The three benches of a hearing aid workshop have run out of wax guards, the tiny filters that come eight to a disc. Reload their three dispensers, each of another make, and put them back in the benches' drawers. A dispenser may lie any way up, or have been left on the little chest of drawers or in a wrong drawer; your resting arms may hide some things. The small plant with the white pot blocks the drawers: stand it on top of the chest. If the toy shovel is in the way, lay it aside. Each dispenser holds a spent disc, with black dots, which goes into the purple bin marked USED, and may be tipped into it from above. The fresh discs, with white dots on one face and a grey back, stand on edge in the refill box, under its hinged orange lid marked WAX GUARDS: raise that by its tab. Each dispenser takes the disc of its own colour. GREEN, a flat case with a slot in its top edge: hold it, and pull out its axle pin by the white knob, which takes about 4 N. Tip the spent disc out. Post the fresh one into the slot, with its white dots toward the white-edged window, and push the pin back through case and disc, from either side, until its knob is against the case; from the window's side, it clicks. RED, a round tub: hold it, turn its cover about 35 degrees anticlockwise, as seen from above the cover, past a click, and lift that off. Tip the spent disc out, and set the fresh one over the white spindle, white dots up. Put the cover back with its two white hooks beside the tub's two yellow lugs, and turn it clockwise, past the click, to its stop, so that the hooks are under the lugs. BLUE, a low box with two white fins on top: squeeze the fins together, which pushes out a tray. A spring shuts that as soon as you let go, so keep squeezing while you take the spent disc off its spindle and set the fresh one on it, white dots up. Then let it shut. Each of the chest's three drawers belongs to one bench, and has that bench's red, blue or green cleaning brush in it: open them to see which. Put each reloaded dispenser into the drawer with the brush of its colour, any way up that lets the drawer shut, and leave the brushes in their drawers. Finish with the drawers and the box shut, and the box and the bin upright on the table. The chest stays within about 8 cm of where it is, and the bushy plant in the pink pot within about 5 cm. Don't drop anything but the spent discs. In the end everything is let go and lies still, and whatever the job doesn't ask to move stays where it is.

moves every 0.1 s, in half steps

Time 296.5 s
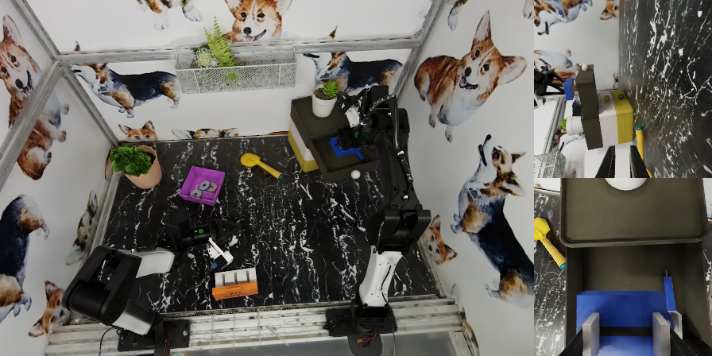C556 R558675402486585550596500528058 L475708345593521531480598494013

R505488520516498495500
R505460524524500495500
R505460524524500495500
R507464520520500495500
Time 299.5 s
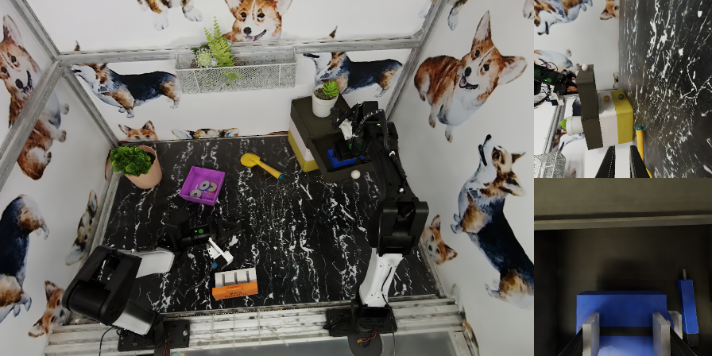C556 R558690404487587547596498529058 L475708345593521531480598494013

R498496498
hold
hold
hold
hold
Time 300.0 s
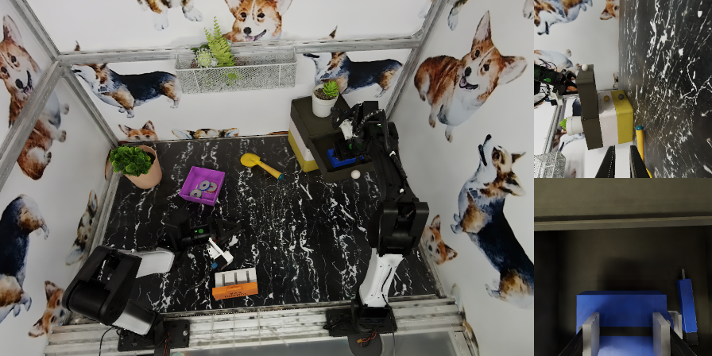C556 R558690404487587548596498529058 L475708345593521531480598494013

R498506490496500502524 L501492474472494503500
R499510480490498502524 L502482450444490505500
R501482474492498502514 L501476426424484509500
R503456470494498502500 L500488414407482510500
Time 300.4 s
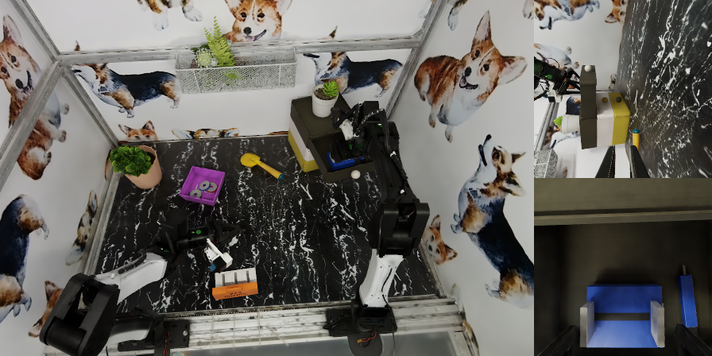C556 R558688402487588546596499529081 L476700338592525530481596478013

R505418486514496503500 L496510408395478515500
R506394502530496503500 L492522404391474519500
R513422479534492508500 L491516397393468521495
R522450461534492510500 L489508395397464521495
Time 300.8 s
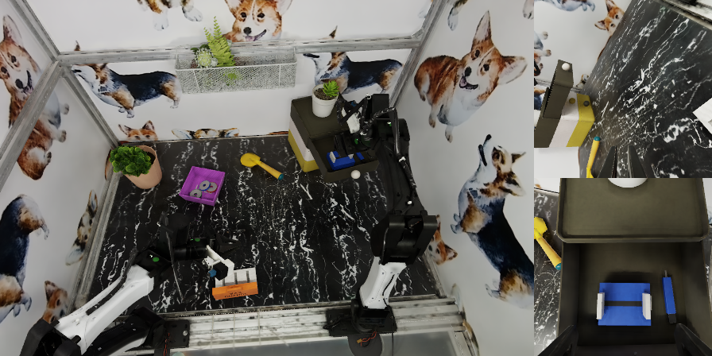C556 R559675399486581557595496530081 L477695323588541523481576438008

R535508441526492511500 L487508395401458522500
R536540446521492513500 L485512397403452524500
R532560463520492511500 L484526401407448528500
R525562479520494509500 L486534407411444530500
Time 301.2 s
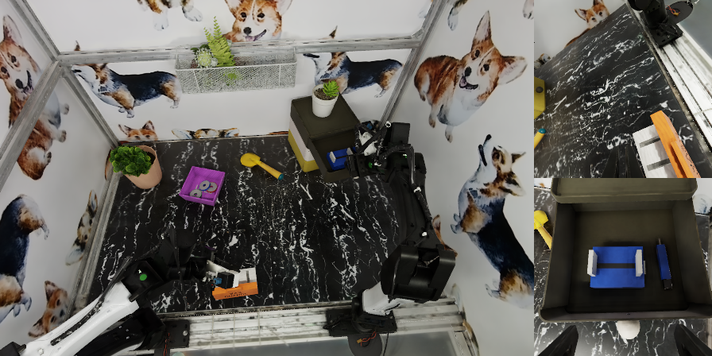C556 R566682386482576563596498528081 L478694306582556514487542410007

R510560494518494507500 L488554415418446534500
R500560504516494507500 L489568423428448537500
R493550528518496507500 L491568444444456534494
R492542544518498507500 L492564460459466530494
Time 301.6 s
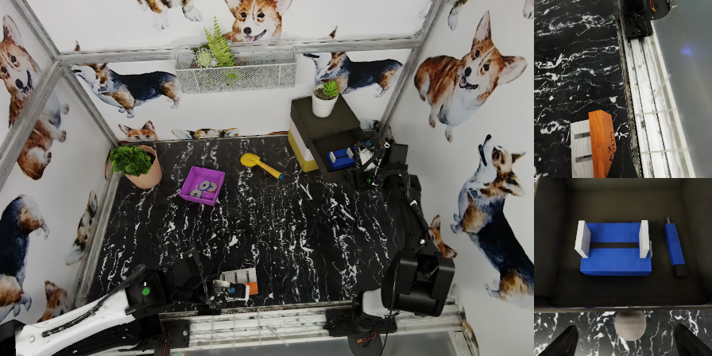C556 R567692384480573566596499529081 L478701292571570505497511401000

R487518569526498509500 L493546484475474521500
R480506587530500511500 L492532498487482515500
R474500599531498513500 L492522502496490510500
R473492609533500514500 L494518502498494508500
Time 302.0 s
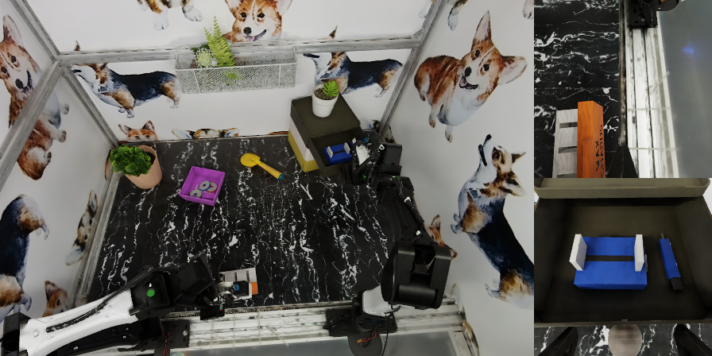C556 R565693394479562576596497529081 L478704290566575505507500400000

R473490607533500514500 L496518500500498508500
R473488607533502514500 L496518500500498506500
R474492599529500513500 L496516500500500506500
R474498595525500513500 L496512500
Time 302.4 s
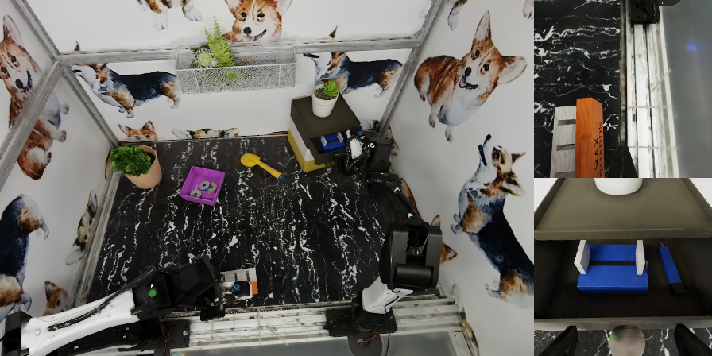C556 R560693407476551583596498529081 L477706291564576506509500400000

R480500583518502509500 L498506500
R483504573512502509500
R485504565508502506500
R485506565506502504500
